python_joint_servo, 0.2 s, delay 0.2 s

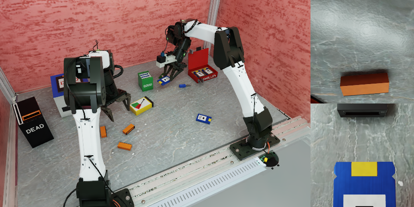R joints 10 137 129 -84 -30 -95, 435 -144 102, -12 49 -86, 97 25 0, 42. L joints -21 121 99 -80 14 -39, 318 139 74, -28 -15 -95, 33 -94 5, 81. Camera -322 261 701, 68 -30 -67, -41 -91 -1
right.servo_j([0.172, 2.395, 2.251, -1.464, -0.531, -1.664])
right.gripper.move(0.042)
left.servo_j([-0.369, 2.121, 1.727, -1.392, 0.241, -0.673])
left.gripper.move(0.081)

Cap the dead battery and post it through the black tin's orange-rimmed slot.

right.gripper.move(0.035)
left.servo_j([-0.375, 2.137, 1.815, -1.472, 0.267, -0.829])
left.gripper.move(0.082)
